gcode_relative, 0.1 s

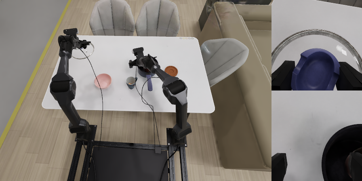R 482 -21 144, 59 30 -75, 37 -93 -8, 80. L 507 359 265, 64 10 -76, 16 -99 0, 52. Camera -193 -46 955, 48 3 -88, 4 -100 -1

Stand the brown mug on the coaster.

T1 G91 G1 X1.9 Y-13.2 Z2.1 A-0.7 B0.6 C-1.2 S80.4
T2 G91 G1 X0.0 Y0.0 Z0.0 A0.0 B0.0 C0.0 S11.1
